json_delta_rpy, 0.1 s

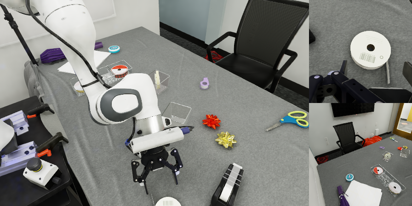R 395 -521 60, -23 -66 -72, -94 33 0, 87. Camera 261 -722 632, 40 62 -68, 81 -58 -5

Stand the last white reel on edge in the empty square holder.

{"arm": {"grip": 1.00}}
